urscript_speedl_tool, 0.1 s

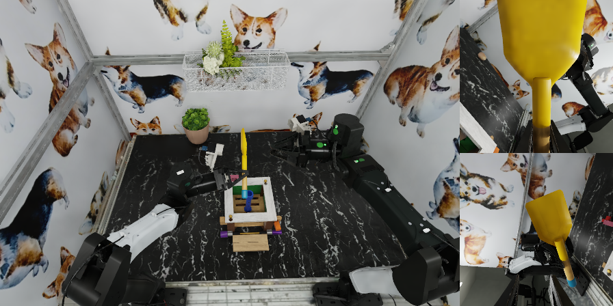R 120 505 437, -99 8 11, 10 98 18, 34. L 34 582 409, 97 -6 24, 8 -85 -52, 16. Camera 891, -1 76 64, 100 1 0

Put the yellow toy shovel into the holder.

speedl(in_tool([0.036, -0.143, -0.012, -0.38, 0.23, 0.21]), a=5) # right
rq_move(163) # right
speedl(in_tool([0.021, 0.004, 0.003, -0.03, 0.07, 0.49]), a=5) # left
rq_move(255) # left
